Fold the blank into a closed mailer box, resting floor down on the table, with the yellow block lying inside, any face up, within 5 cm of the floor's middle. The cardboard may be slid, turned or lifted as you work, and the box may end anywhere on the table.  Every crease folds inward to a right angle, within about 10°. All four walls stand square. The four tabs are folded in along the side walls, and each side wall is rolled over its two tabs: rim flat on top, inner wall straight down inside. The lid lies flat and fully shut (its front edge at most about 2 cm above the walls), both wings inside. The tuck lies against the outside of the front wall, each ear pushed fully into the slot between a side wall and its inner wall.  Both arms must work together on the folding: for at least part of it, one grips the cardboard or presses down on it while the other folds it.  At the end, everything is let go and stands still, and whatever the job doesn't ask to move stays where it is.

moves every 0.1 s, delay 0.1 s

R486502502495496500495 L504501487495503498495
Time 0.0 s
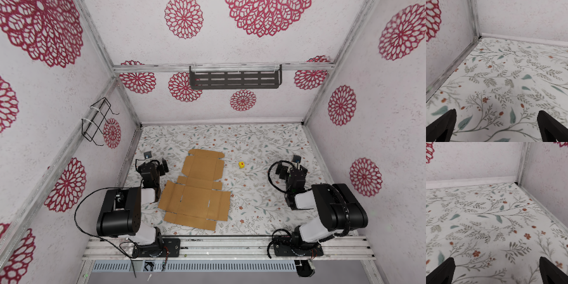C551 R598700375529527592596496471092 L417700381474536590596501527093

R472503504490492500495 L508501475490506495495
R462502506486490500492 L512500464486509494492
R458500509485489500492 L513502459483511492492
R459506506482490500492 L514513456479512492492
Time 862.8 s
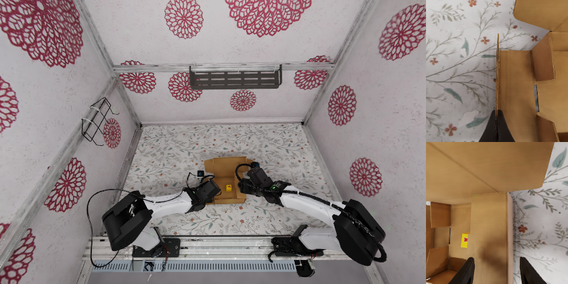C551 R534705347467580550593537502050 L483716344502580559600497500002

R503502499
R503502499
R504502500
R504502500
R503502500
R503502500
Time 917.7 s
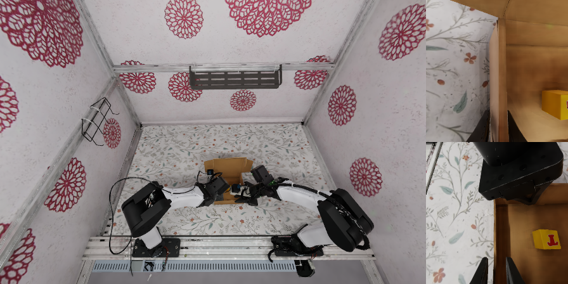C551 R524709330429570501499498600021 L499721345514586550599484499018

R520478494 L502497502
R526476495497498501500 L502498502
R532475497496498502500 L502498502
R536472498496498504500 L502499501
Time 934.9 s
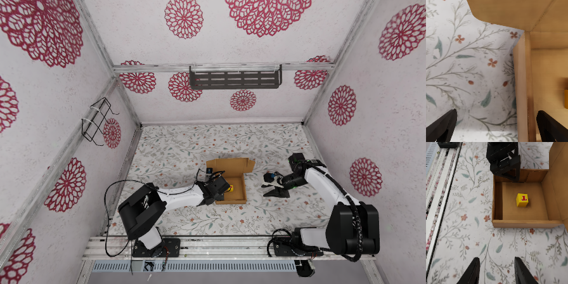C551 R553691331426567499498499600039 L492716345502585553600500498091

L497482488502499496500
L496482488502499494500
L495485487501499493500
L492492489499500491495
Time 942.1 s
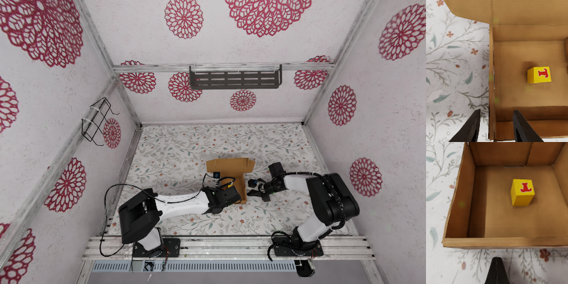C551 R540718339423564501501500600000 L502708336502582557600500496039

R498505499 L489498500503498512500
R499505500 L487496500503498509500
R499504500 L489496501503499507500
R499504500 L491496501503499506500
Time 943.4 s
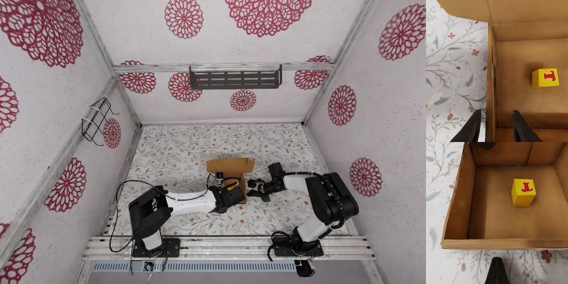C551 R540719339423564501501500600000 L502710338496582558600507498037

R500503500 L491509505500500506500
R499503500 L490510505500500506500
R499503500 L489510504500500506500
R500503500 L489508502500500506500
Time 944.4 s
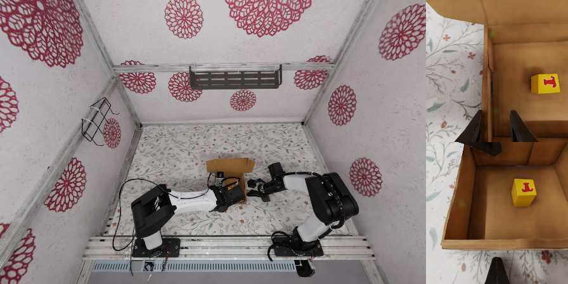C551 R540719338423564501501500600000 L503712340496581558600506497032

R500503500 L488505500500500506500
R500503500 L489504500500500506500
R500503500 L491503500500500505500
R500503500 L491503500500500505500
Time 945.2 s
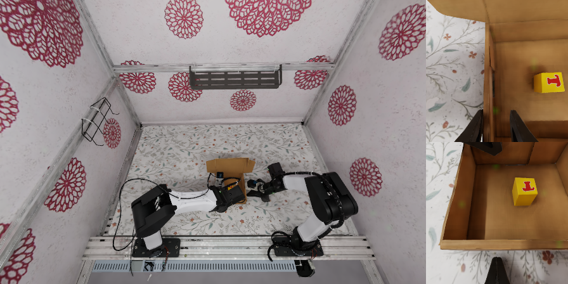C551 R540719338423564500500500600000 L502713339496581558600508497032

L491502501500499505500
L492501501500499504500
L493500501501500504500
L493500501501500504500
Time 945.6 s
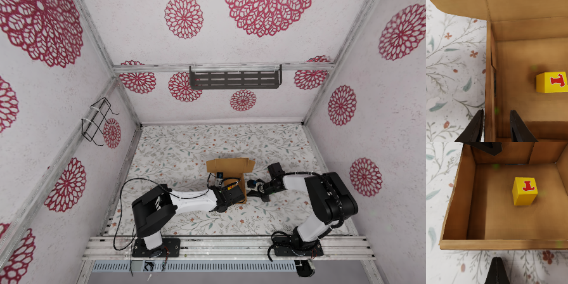C551 R540720338423564500500500600000 L501714339494582558600509497032

L493500501501500504500
L493500501501500503500
L493500501501500503500
L493500501501500503500
L494500501501500503500
L494499501501499503500
L495499501501499503500
L495499501
L495499501
L495499501
L495499501
L496499501
L497499501
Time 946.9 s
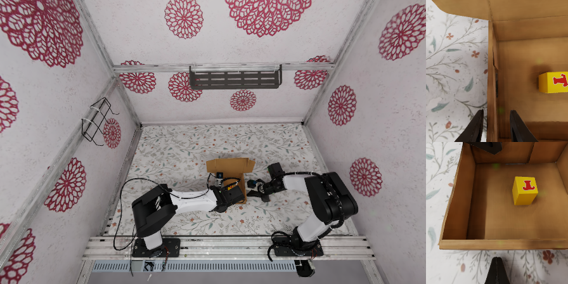C551 R540720338423564500501500600000 L501714339494581558599510497032

L497499501
L498499501
hold
hold
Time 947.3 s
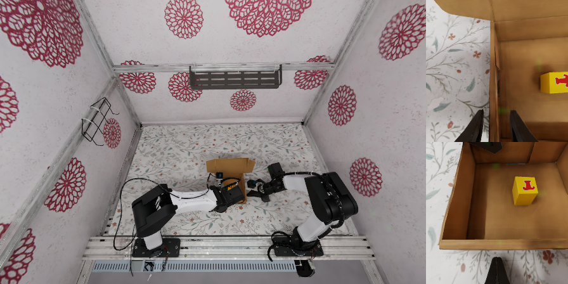C551 R540720338423564500501500600000 L500714340493581558599511497032

R499500500 L498499501500500501495
R498500500 L498499501500500501495
R497500500 L497499501500500500492
R497500500 L497499500500500500492
R497500501 L498499500500500500492
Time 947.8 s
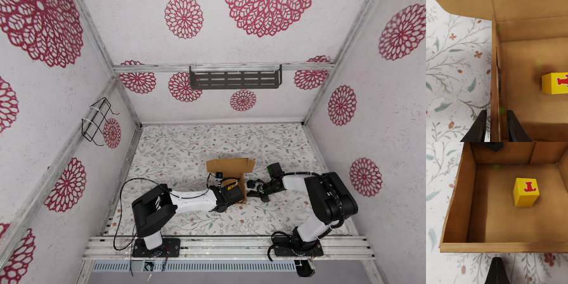C551 R539720338423564500500500600000 L500714340492581558599511498024

R497500501 L498499500500500500494
R498500502 L498500499
L498499499
L498500499
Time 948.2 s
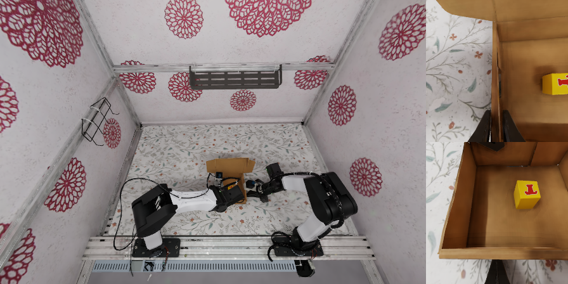C551 R538720338423564500500500600000 L500714340492581558599511498016

L498499499
L497500499
L497500499
L498500499
L498499499
L498499499
L497499499
L498499499
L498499499
L498499499
L498499499
L498499500
L498499500
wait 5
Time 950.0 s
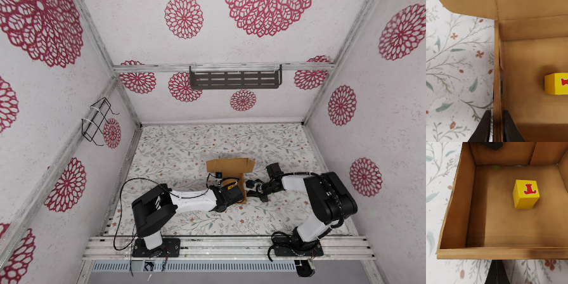C551 R538720338423564500500500600000 L499714340492581558599512498016

L501498500
L501498500
L501498500
L502498501
L502498501501500500495
L502498500501500500495
L502498501501500500495
L502498501501500499495
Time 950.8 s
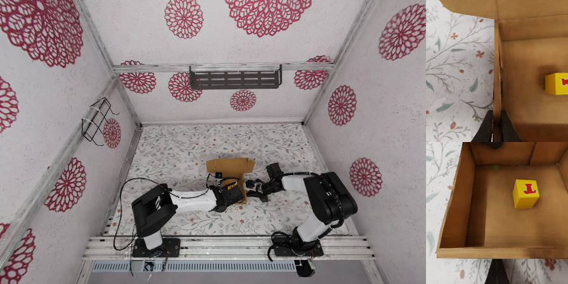C551 R538720338423564500500500600000 L499714340492581558599512498011

L503498501501500499495
L503498500500500499495
L502498500500500500495
L502498500500500499495
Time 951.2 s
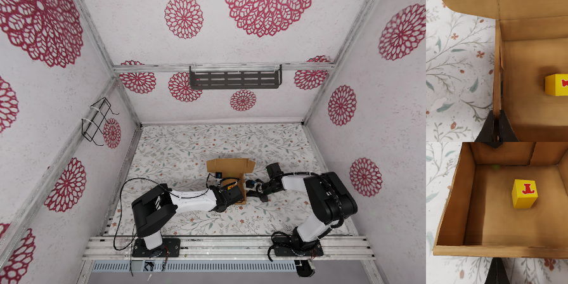C551 R538720338423564500500500600000 L499714340491581558599512498008

L503498501501500499507
L503498501
L503498500
L503498500
L502498500
L503498500
L503498500
L503498500
L503498500
L503498500
L503498500
L503498501
L502498501
L502498501
L502499501
R499500499 L503498501
R498500499 L505499501
L506499501
L507499501
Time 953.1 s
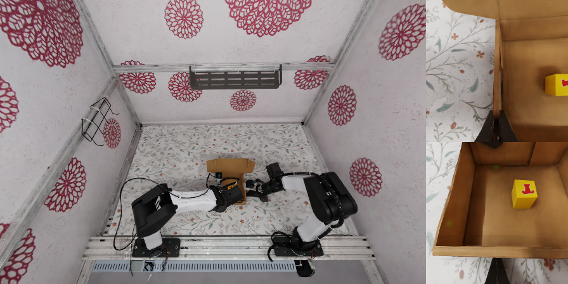C551 R538720339423564500501500600000 L499714340491581558599512498008

L509499502
L510499501
L509500501
L509501501
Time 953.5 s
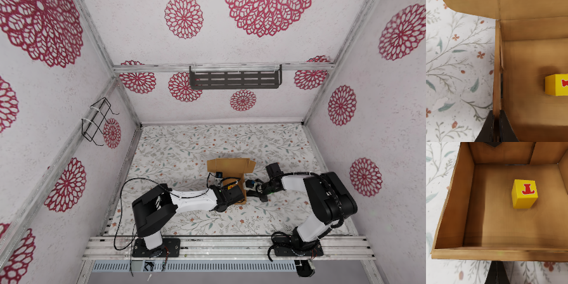C551 R538720339424565501501500600000 L499713340490581558599513498008

L509502501
L509501502
L509502502
L510501502
L510501502
L510501502
L510502501
L510502501
L509501501
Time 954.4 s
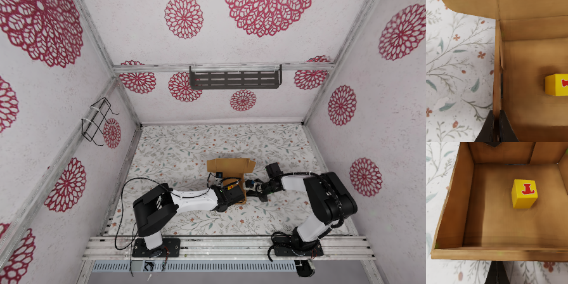C551 R538720339424565501501500600000 L499714340489581558599514498008

L509500502
L509500501
L509500501500500497500
L509500502
L509500502
L509500501500500497500
L509500501500500497500
L509500501500500497500
L509500502500500497500
L509500501500500497500
L509500501500500497500
L509500501500500497500
L509500501500500497500
L509500501500500497500
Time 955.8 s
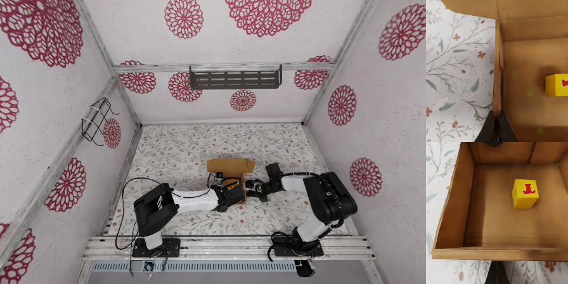C551 R538720339424565501501500600000 L499714340489581558599515498008

L509500501500500497500
L508500501501500497500
L508500501501501496500
L507499501501501496500
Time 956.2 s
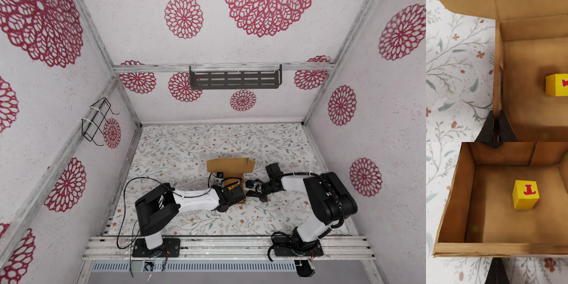C551 R538720338424565501501500600000 L500714340488581557599515498008

L507499501501501496500
L507499501501501496500
L507499501501501496500
L507499501501501496500
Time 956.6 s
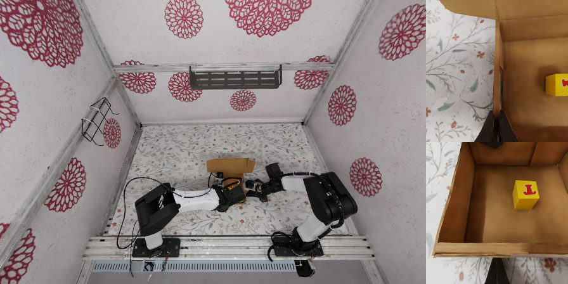C551 R538720338424565501501500600000 L500714340489581558599515498008

L506499501500501497500
L505500500
L503500500
hold
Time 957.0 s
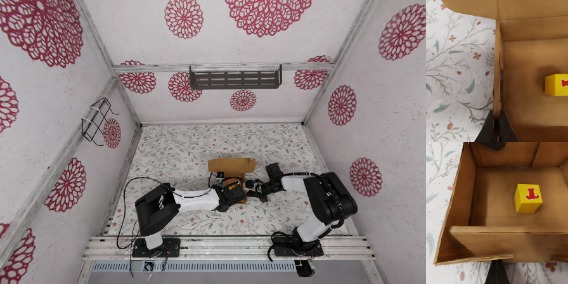C551 R538720338424565500501500600000 L501714340490581558599513498008

hold
hold
R506499501
R511498501
R516497501
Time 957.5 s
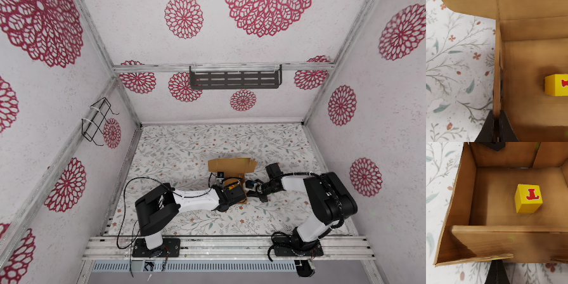C551 R538720338424564500500500600000 L501714340491581558599512498008

R519496501
R520483501501499497500 L496500499
R520470501502499495500 L493500498500499503500
R516469502503499495500 L493500498500499503500
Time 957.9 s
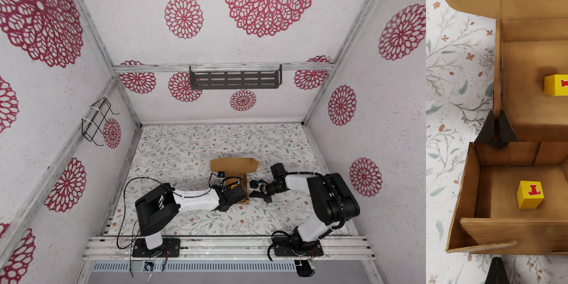C551 R543717337423564500501501600000 L503714341494581558600509498008

R518470499501499493500 L492500498500499502500
R519477495497500491500 L492500499500500501500
R520478495497500490500 L491500499500499500500
R517485496498501491500 L491500499
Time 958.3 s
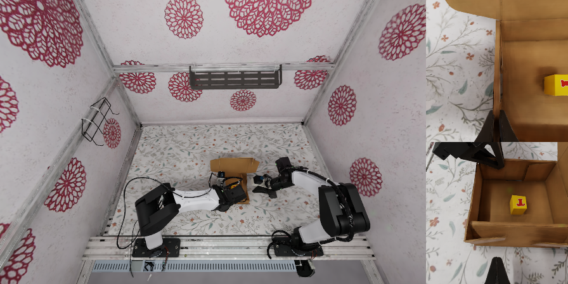C551 R546706338424565501499497600000 L503714341494581558600509498008

R513494496496507493516 L490500498500499498500
R509502497494514494516 L489500498500499496500
R506504499493520495511 L488500498499500494500
R505506502492524495500 L489499498499500493500
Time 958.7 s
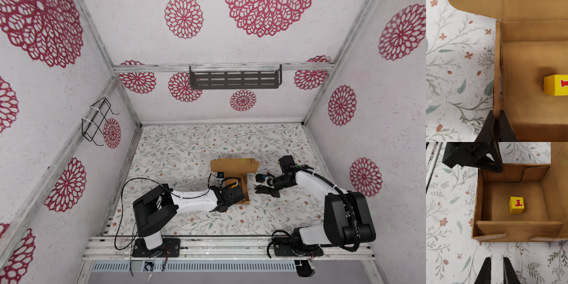C551 R547702336426567504505500600015 L503714340498581558600505497008

R504505507493525496500 L490500500499499493500
R502505510493526496500 L490500501500499492500
R502504511494527496500 L490501502500499492500
R502504511494528496500 L490501502500499492500
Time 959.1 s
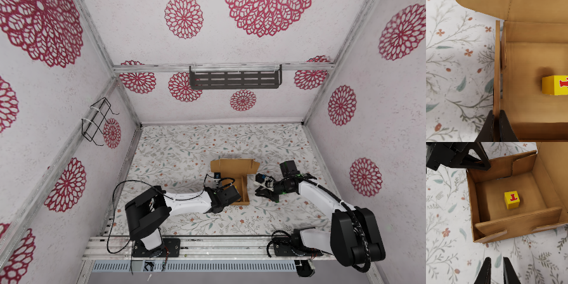C551 R547702334428568513525508596015 L502714339504582558600497496008

R503503513495528497500 L492499503500499492500
R504503514495529497500 L493499503500499492500
R504502515495529497500 L494499502500499494500
R504501515495530497500 L495499502500498496500
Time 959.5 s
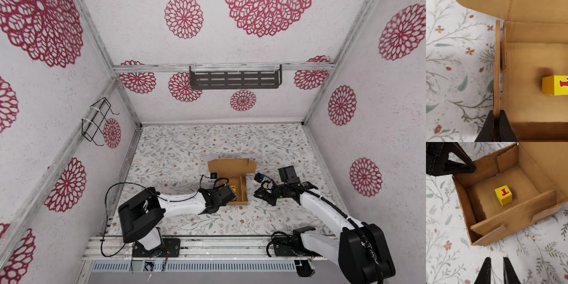C551 R545703333433570523545515588015 L501714339510581557599490496008

R504501516496530497500 L496499502
R505501516496531497500 L495499503
R506501517497531497500 L495499503
R506499518497532498500 L495499503
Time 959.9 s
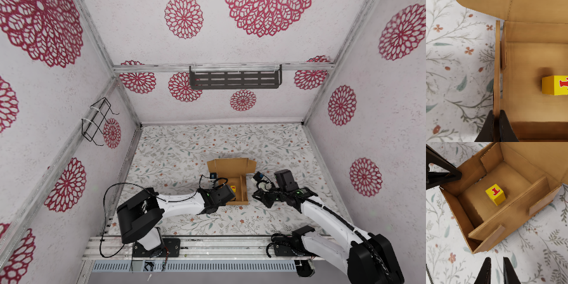C551 R544703332439573531563521575015 L501714339511581557599489496008

R507499518498532498500 L495499503
R507498518498532498500 L495499503
R507498518499533498500 L495499502
R507497518499533498500 L495500501
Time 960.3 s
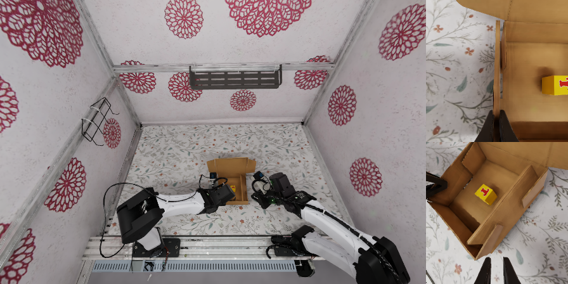C551 R543704332449577538578524557015 L501714339511581557599489496008

R507495518500533498500 L495499501
R507493519500533499500 L495499501
R507492519500533499500 L495499501
R506490519500533499500 L495499501
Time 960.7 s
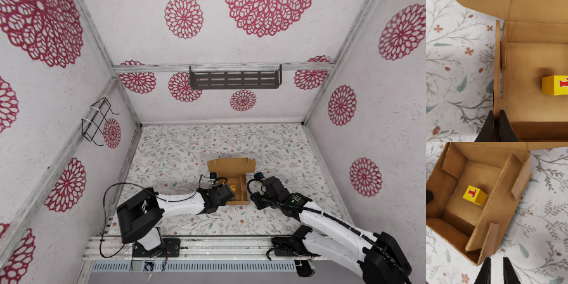C551 R542706331459580543590526536015 L501714339512581557599488496008

R505488519501533499500 L495499501
R505488519501533499500 L496499502
R507489519503527499500 L498499502
R508490518505520498500
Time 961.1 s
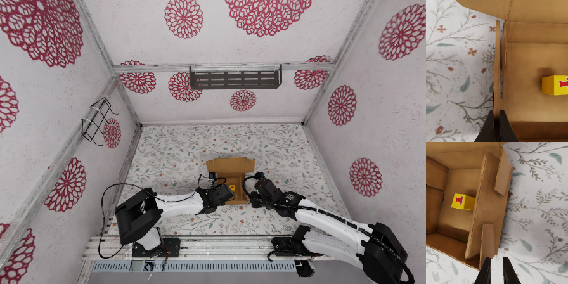C551 R541705332470584546595527513015 L500714340511581557599488497008

R508490517506514498500
R506489516507510498500
R504489517507507498500
R503489516508506498500
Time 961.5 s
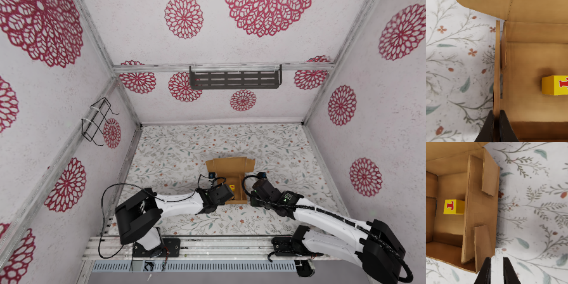C551 R543706332475585547596526503015 L500714340511581557599488497008

R503488516508506498500
R503488516508506498500
R503489516507505499500
R503489516507505499500
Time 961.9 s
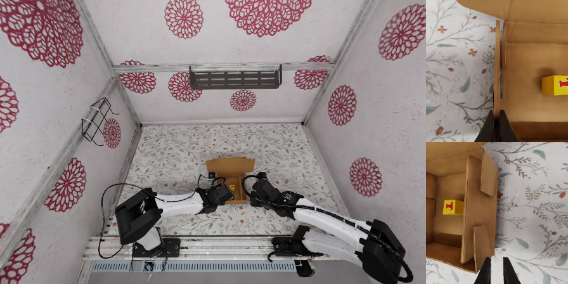C551 R543706332476585548596526503015 L500714340511581557599488498008

R503489516507505499500
R502489515507505499500
R501489515507505499500
R502489515507505499500
R502489516507505499500
R500488516507505497505
R497488515507505496505
R495487516508505494500
R495487516508505494500
R496488517509506493500
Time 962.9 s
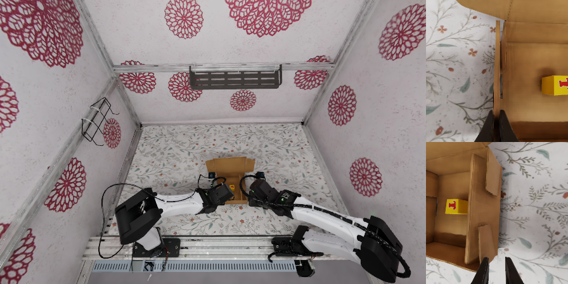C551 R541705332477585547597524503019 L500714340511581557599488498008

R496490518509506493500
R499490517509506495500
R499490518509506495500
R498489518509506495500
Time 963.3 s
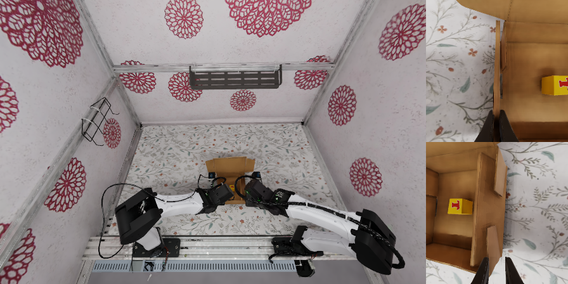C551 R539706332481586547598520504019 L500714340511581557599488498008

R497490518509506495500
R496490518509506495500
R496490518509506495500
R497490517509506496500
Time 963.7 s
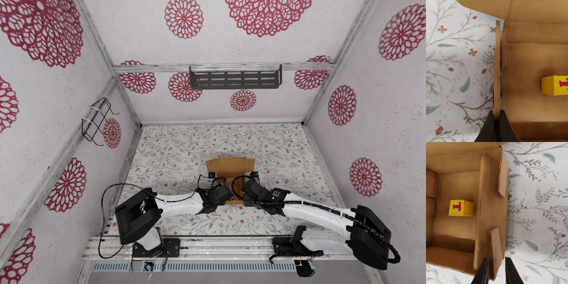C551 R537706333484586548599516504019 L500714340511581557599488498008

R499489517509506497500
R502489516509506498500
R502489516509505498500
R502489516508505498500
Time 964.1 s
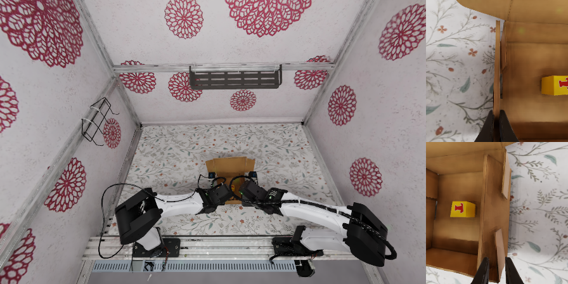C551 R536706333485586549599515503019 L500714340511581557599488498008

R502489516508505498500
R502489516508505498500
R502489516508505498500
R502489516508505498500
R502489516508505498500
R502491514507504498500
R503494511506503498500
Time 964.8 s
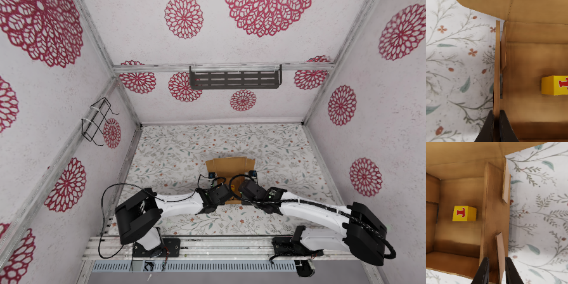C551 R536705335487585551599514502019 L500714340511581557599488498008

R502497507504502499500
R501497506504502499500
R501497505503502500500
R501497505503502500500
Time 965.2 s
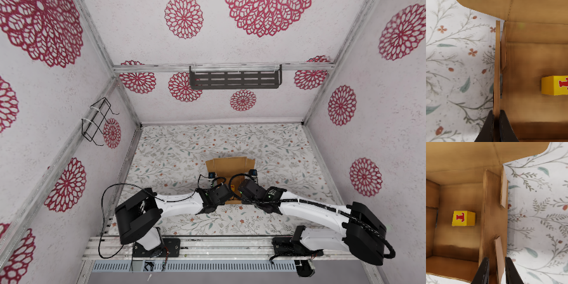C551 R536704336488584553599513501019 L500714340511581557599488498008

R501498505503501500500
R500498505
R500498505
R500498505
R500498504
R500498504
R500498504
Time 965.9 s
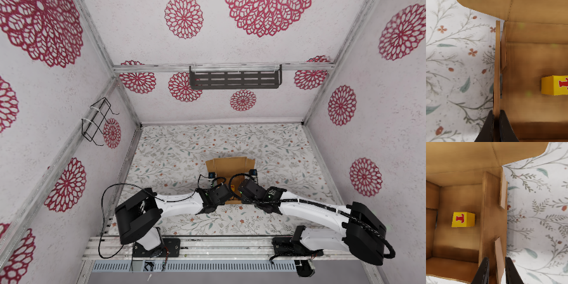C551 R536704336489584554599513501019 L500714340511581557599488498008

R500498504
R500499503
R500499503
R500499503
R500499503
R500499503
R500499503
R500499503
R500499503
R500499502
hold
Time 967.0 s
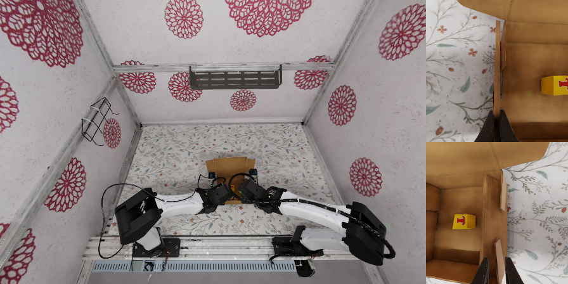C551 R536703337489583555599513501019 L500714340511581557599488498008

hold
hold
hold
R500503502501501501500
R499505503502502503500
